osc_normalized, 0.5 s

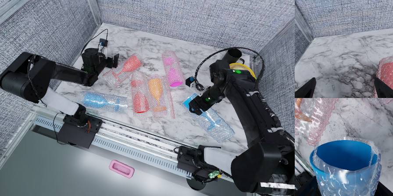R 214 -227 127, 3 15 -99, 83 -55 -6, 86. L 387 298 123, 95 6 -30, 2 -99 -14, 93. Camera -91 -80 710, 41 13 -90, 30 -95 0

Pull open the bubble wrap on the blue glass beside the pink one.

[0.180, -0.099, -0.052, -0.090, 0.098, -0.530, -0.82, 0.000, 0.000, 0.000, 0.000, 0.000, 0.000, -1.00]
